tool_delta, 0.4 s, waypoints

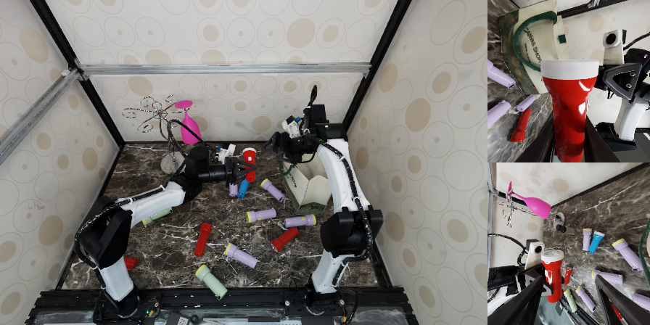R 103 574 526, -68 65 34, 72 69 11, 74. L 30 610 475, 98 10 19, 13 -98 -14, 35. Camera 878, 1 77 64, 100 -1 0

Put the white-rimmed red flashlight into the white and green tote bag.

R491465571520494505500 L501501500500500500484
